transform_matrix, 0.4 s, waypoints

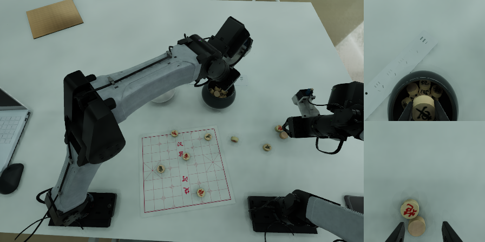R 262 -388 50, 33 -4 -94, 5 -100 6, 45. L 412 -149 131, 42 -46 -78, -75 -66 -1, 25. Camera 58 -3 561, 40 1 -92, 2 -100 -1
right matrix: 0.943 0.055 0.329 0.262 0.072 -0.997 -0.040 -0.388 0.326 0.061 -0.943 0.050; gripper: 0.045
left matrix: 0.515 -0.750 0.415 0.412 -0.589 -0.662 -0.464 -0.149 0.622 -0.006 -0.783 0.131; gripper: 0.025

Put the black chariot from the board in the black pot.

right matrix: 0.946 0.064 0.319 0.254 0.075 -0.997 -0.023 -0.385 0.316 0.046 -0.948 0.039; gripper: 0.046
left matrix: 0.527 -0.747 0.405 0.420 -0.594 -0.665 -0.453 -0.155 0.608 -0.002 -0.794 0.120; gripper: 0.014
